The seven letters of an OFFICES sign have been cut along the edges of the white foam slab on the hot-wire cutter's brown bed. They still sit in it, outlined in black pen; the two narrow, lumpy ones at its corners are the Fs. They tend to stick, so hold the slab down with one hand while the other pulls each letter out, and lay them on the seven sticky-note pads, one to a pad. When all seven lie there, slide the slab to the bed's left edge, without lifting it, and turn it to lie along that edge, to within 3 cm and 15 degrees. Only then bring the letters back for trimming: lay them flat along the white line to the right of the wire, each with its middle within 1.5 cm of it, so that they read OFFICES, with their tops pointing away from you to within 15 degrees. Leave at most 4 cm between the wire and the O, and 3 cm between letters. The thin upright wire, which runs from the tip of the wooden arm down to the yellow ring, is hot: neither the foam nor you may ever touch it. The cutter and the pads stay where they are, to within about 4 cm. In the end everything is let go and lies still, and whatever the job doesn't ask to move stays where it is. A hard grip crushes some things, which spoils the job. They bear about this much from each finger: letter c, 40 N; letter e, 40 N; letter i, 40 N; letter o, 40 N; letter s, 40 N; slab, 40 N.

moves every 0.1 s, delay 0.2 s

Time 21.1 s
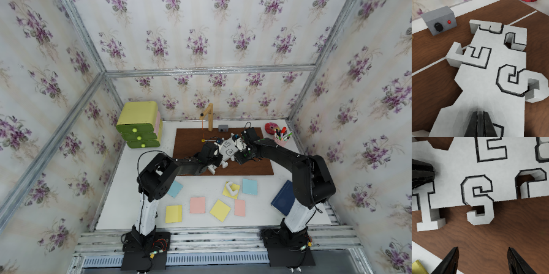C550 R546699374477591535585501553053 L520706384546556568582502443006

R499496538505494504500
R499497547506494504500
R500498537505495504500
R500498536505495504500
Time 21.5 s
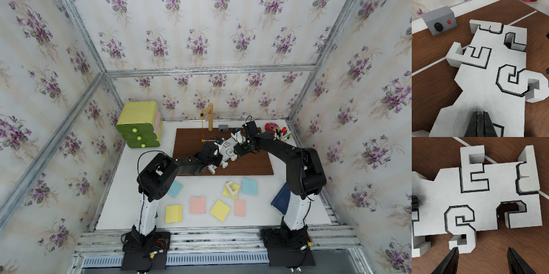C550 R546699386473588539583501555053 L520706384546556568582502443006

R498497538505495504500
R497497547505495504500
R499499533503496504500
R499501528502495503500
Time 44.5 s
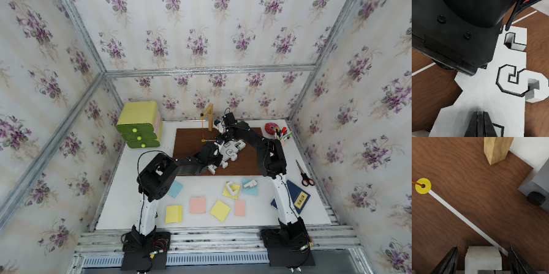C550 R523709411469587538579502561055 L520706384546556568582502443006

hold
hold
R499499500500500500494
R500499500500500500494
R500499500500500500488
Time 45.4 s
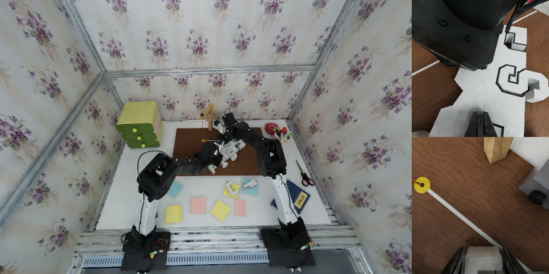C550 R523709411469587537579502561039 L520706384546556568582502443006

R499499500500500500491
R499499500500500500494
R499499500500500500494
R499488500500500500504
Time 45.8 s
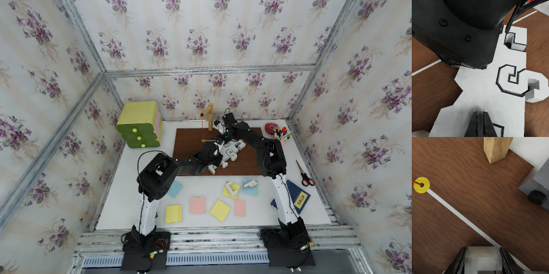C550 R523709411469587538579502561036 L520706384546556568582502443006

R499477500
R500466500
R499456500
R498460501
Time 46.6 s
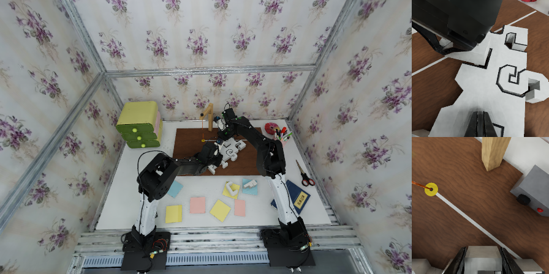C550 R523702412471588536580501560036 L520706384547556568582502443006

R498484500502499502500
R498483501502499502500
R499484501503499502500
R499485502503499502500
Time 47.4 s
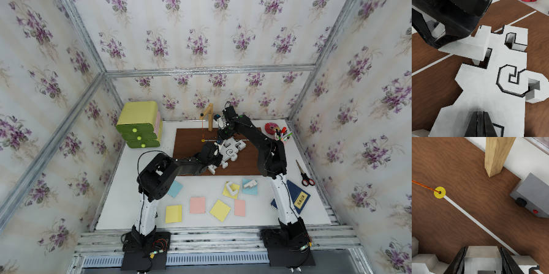C550 R523698411468587537579503561036 L520706384547556568582502443006

R502504501
R501504501
R501504500
R500504500
R501504500
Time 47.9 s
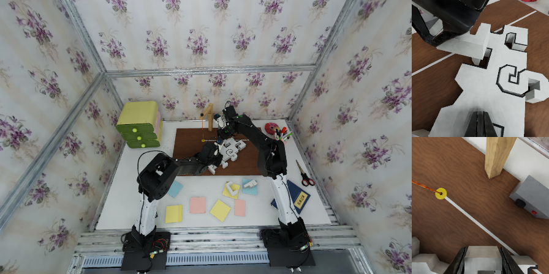C550 R522697411468587538579502561036 L520706384547556568582502443006

hold
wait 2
R509494493500503500500
R518486487500505500500
R528485478500507500500
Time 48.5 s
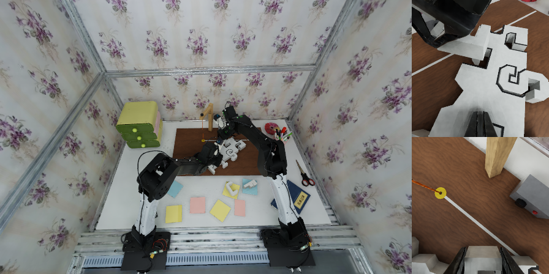C550 R522698411468587537579502562036 L520706384547556568582502443006

R535479479503510500500
R538481483504511501500
R537487483504511501500
R535493481504511501500
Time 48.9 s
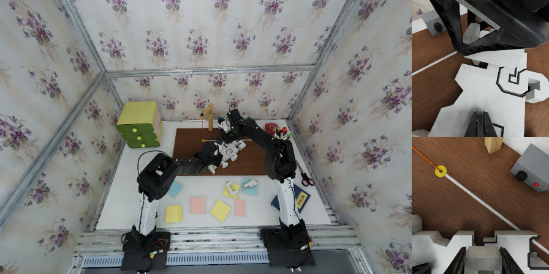C550 R530697402470589535581504559036 L520706384547556568582502443006

R535497477503511500500
R524494487503509500500
R523492487504509500500
R524493483504510500500
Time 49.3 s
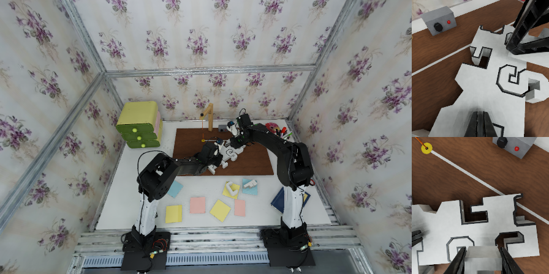C550 R541696393474589538586504552036 L520706384547556568582502443006

R530498470502511500500
R524495481503510500500
R521495482503510500500
R519496478503510500500
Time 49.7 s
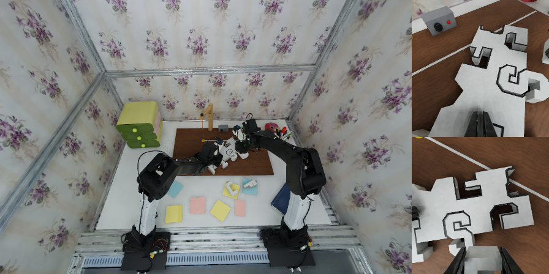C550 R547696385476588540589504546036 L520706384547556568582502443006

R522500467502512500500
R518498477502510500500
R515497478502510500500
R512498475502511500500
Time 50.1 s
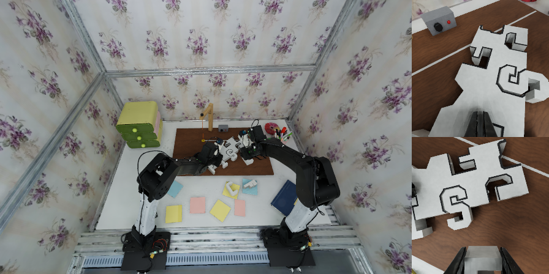C550 R552696375478588542592504540036 L520706384547556568582502443006

R513502463501512499500
R510500473501510499500
R504499474502510499500
R500501471501510499500
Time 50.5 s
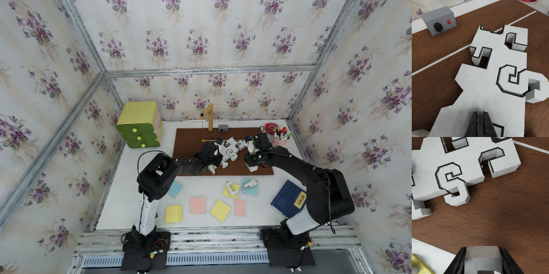C550 R557696365481587545595504532036 L520706384547556568582502443006

R499504459500511499500
R501502471500510499500
R501502471499511499500
R499505468498513498500
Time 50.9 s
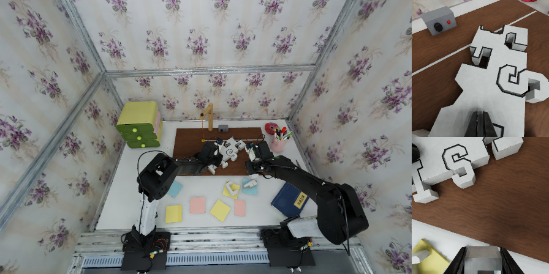C550 R555695355483586548596504528036 L520706384547556568582502443006

R495508458497513498500
R499506468498512498500
R500506470498513498500
R498506469498515497500
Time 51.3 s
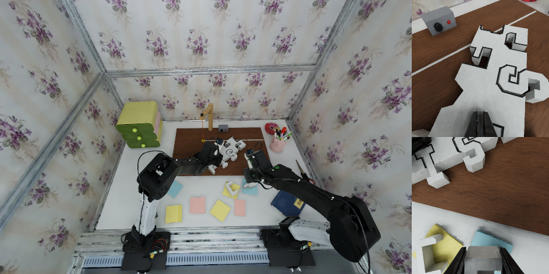C550 R552695344484586549597505523036 L520706384547556568582502443006

R493507461498515497500
R498506471498513497500
R501507473499515496500
R499507472499517496500
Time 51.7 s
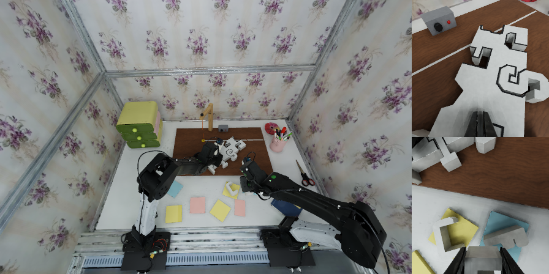C550 R546696333486587548598506518036 L520706384547556568582502443006

R492508466500516496500
R493515469500516496500
R498518478501518495500
R501518485502517496500
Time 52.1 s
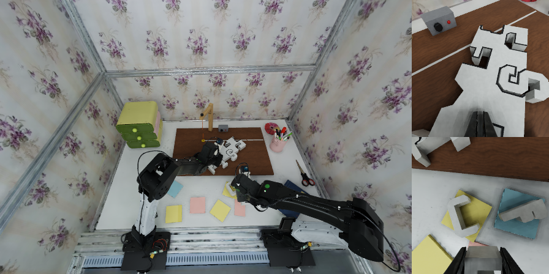C550 R541698322489588547599506511036 L520706384547556568582502443006

R505513493503514496500
R509512500503511496500
R511514503503508496500
R511517503503506495500
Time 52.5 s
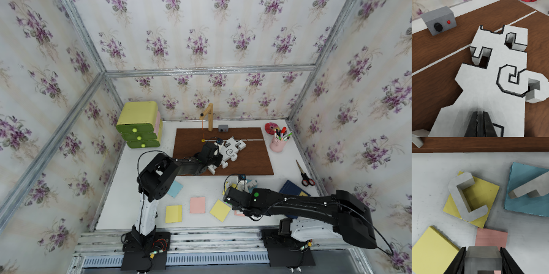C550 R537703316494588546600506501036 L520706384547556568582502443006

R510515504503504495500
R508513504504504495500
R507511505504503496500
R508509504504503496500
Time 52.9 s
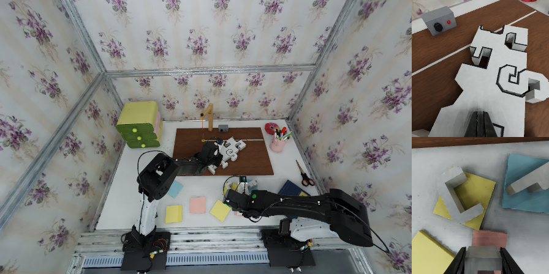C550 R538707316496589546600506497036 L520706384547556568582502443006

R508509504504502495500
R508509504503502495500
R508508504503502495500
R509506503503502495500
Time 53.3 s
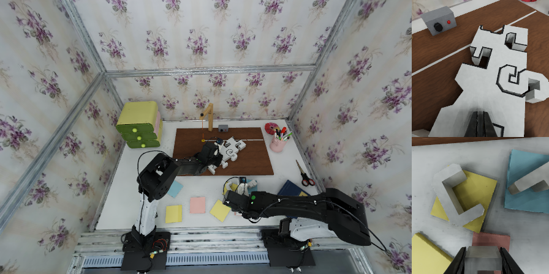C550 R538709316496588547600507496036 L520706384547556568582502443006

R509504503503502495500
R510503503503502494500
R510503502503502494500
R510503502503502494500
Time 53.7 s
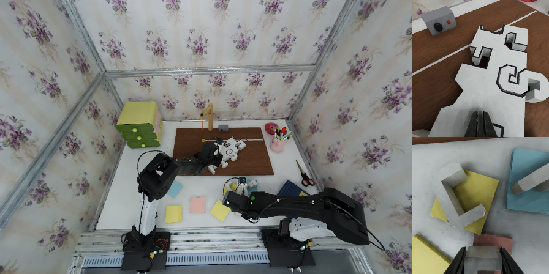C550 R538710316495588547600507496036 L520706384547556568582502443006

R509503502502502494500
R508502501501502496500
R506501500500501497500
R505501500
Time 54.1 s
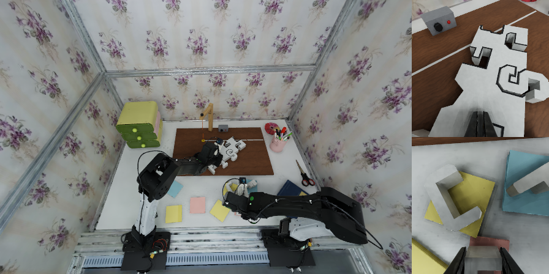C550 R539711317498587549600505495036 L520706384547556568582502443006

R504500500
R502500500
hold
hold
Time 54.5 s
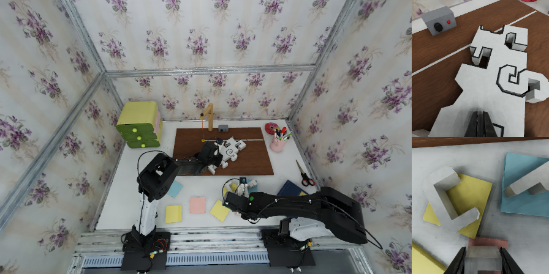C550 R539711317499587550600504495036 L520706384547556568582502443006

hold
R501501499500500499523
R501501499500500500523
R499500500500500501515
R497499501
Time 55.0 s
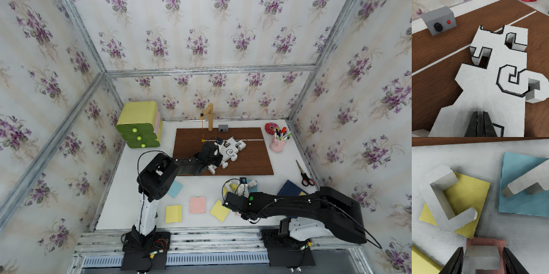C550 R540711317501587549600501495050 L520706384547556568582502443006

R496498501
R496498501
R496484501
R497470501
R499461514499495502500
R504460526496489501500
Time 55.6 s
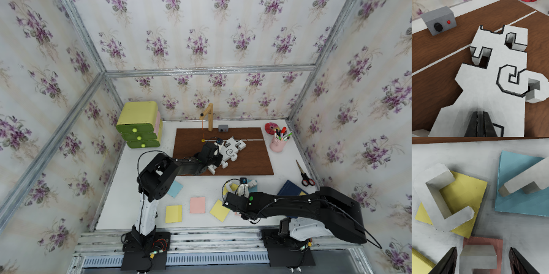C550 R541710317502587549600501495057 L520706384547556568582502443006

R509475536494485498500
R508488537492480497500
R502496534492476498500
R495498537492475500500
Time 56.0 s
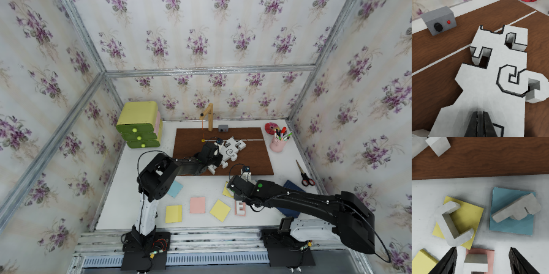C550 R544699327499588548600503497057 L520706384547556568582502443006

R489496542493474502500
R486495543495475503500
R485494545496475503500
R486494545496475503500
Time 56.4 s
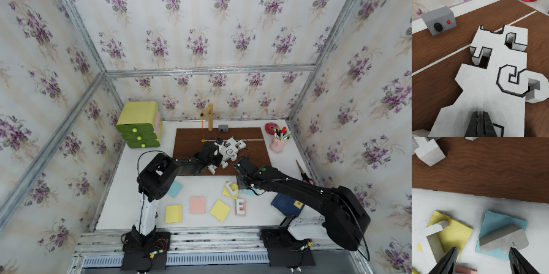C550 R547700339497592539599498513057 L520706384547556568582502443006

R487495545496477503500
R487495545496477503500
R487496543495477502500
R488497537495479501500
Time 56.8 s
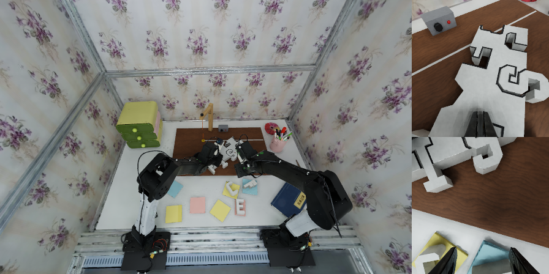C550 R546699353491594533595499530057 L520706384547556568582502443006

R489498533495481501500
R490499526494483501500
R490500522494485501500
R492501516495488502500
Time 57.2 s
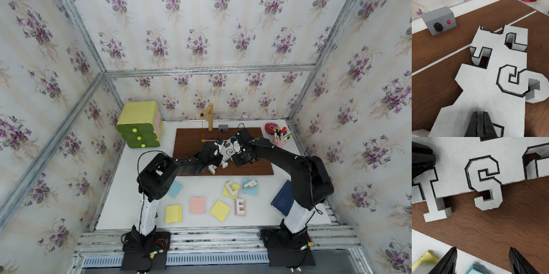C550 R544698367488595528589498545057 L520706384547556568582502443006

R493501512496490502500
R493502510496491502500
R493501510496492503500
R493501510497493503500
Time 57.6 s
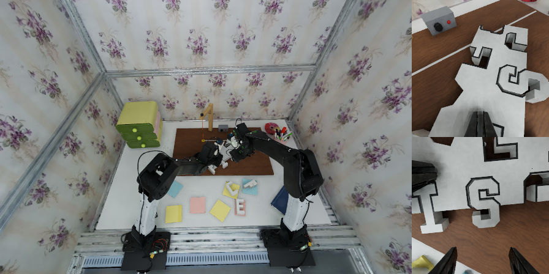C550 R543698373487596524584498554057 L520706384547556568582502443006

R494501508497494503500
R494501509497495503500
R493502509497495503500
R494502507497496503500
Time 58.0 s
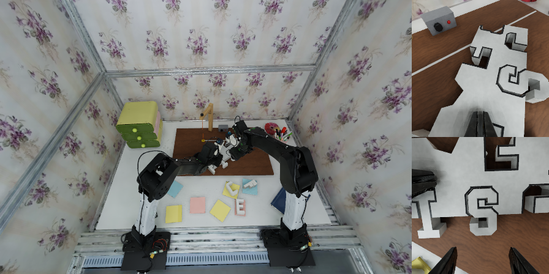C550 R542698376487597522581498558057 L520706384547556568582502443006

R495502504497497504500
R495501501498497504500
R495501501498498504500
R495501502499498504500
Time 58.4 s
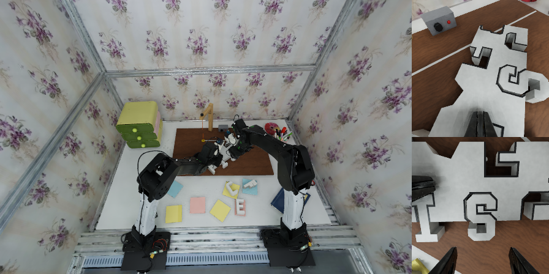C550 R541699378487597521580498560057 L520706384547556568582502443006

R494501502498498504500
R495500502499499504500
R496500502
hold
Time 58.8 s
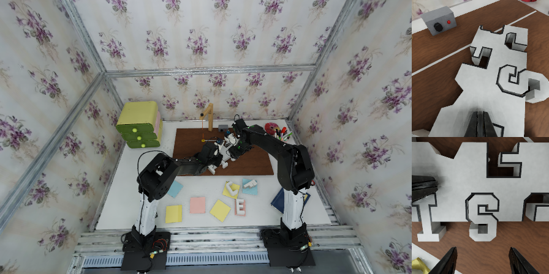C550 R541699378485597520579500561057 L520706384547556568582502443006

hold
hold
hold
hold
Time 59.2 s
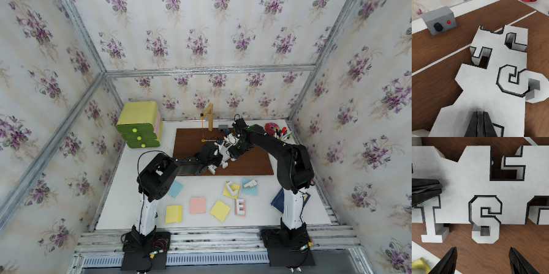C550 R540699378483597519579502561057 L520706384547556568582502443006

R500509503
R499516505
R499520506500501499500
R500517504
R501516501
R501514499
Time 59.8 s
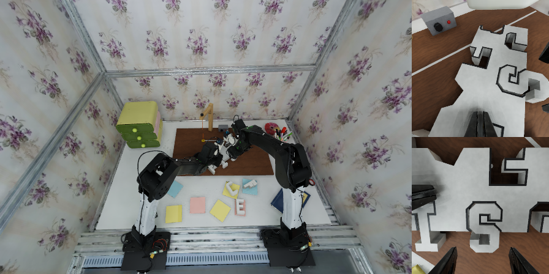C550 R539702380483597519579502561057 L520706384547556568582502443006

R501515498
R502513498
R502512498
R502512498
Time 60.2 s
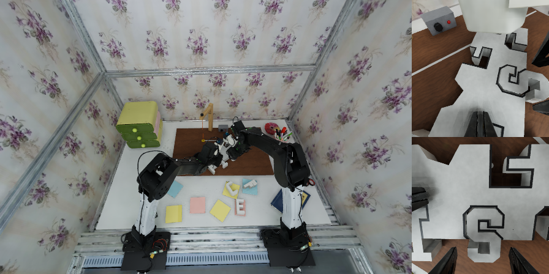C550 R539705380483597519579502561057 L520706384547556568582502443006

R502514497
R502515497
R502512497
R502509497
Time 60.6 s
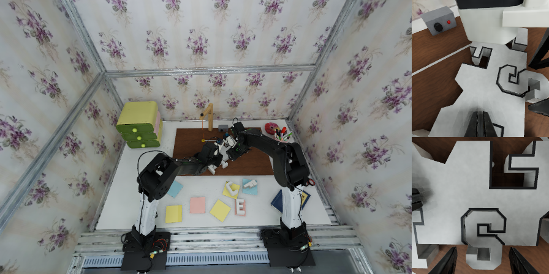C550 R539707380483597519579502561057 L520706384547556568582502443006

R502506498
R502506497
R502506496
R502506496
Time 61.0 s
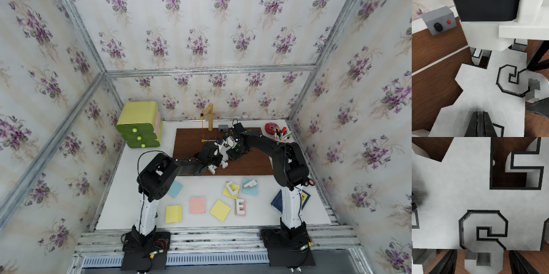C550 R539708381483597519579502561057 L520706384547556568582502443006

R502505497
R501502499
R500501500
hold
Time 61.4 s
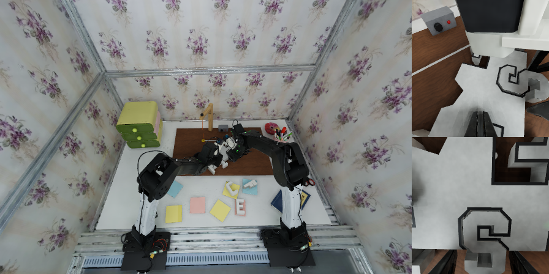C550 R539710380483597519579502561057 L520706384547556568582502443006

L500502500
L500503500
L500503500
L500503500
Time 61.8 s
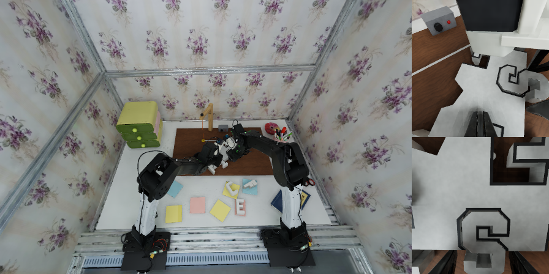C550 R540710380483597519579502561057 L520706384547556568582502443006

L500503500
L500503500
L500503500
L500503500
L500503500
L499503500
L499503500
L500503500
L500503500
L500503500
L500503500
R500500499500500500494 L500503500
R500500500500500500494 L500503500
R501500500500500500488 L500503500
R500499501501500500488 L500503500
R500499501501500500488 L500503500
R500499500501500500488 L500503500
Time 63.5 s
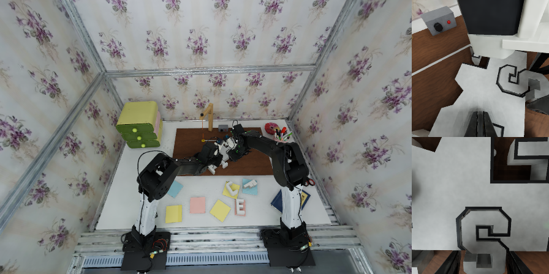C550 R540710380484597518580502561046 L520706384547556568582502443006

R500498501500500500490 L500503500
R500498501500500500491 L500503500
R500498500500500501494 L500503500
R499498500500500501494 L500503500
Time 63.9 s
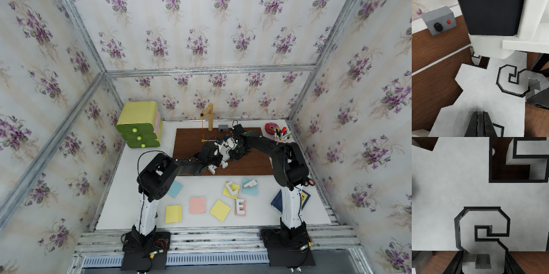C550 R540710380484597519580501560038 L520706384547556568582502443006

R499487500500500500504 L500503500
R499476500 L500503500
R500466500 L500503499
R500456502 L500503500
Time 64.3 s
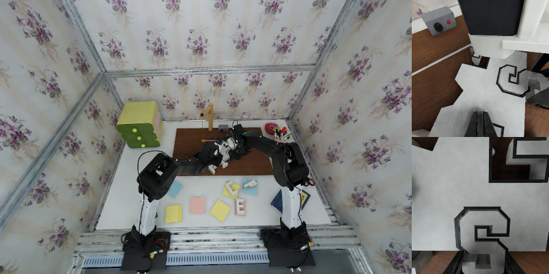C550 R540710380484597518580501560038 L520706384547556568582502443006

R499461503 L500503500
R498467503503500502500 L500503500
R498474504504500502500 L500503500
R497476504505500502500 L499503500
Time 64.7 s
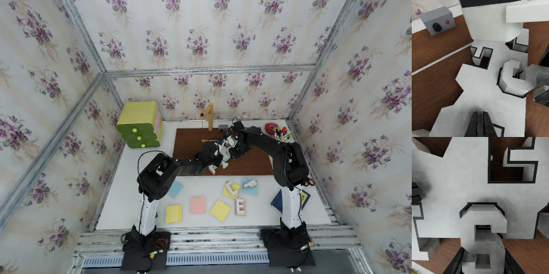C550 R540705379486598515580502560038 L520706384547556568582502442006

R497476504505500502500 L499503500
R498476504505500502500 L499503500
R498476505505500502500 L500503500
R498477505505499502500 L500503500
R498482504504499502500 L499503500
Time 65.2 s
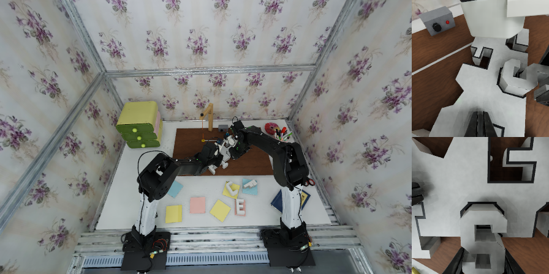C550 R540704379486598515580502559038 L520706384547556568582502442006

L499503500
R501518496496499499500 L499503500
R501523495495499499500 L499503500
R501522495495499499500 L499503500
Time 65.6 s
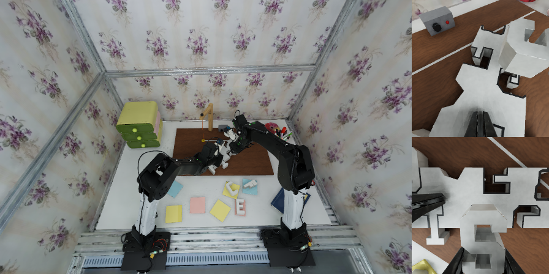C550 R539693381483596524580500560038 L520706384547556568582502442006

R500519497496500499500 L499503500
R499511500 L499503500
R499503502 L499503500
R500499502 L499503500
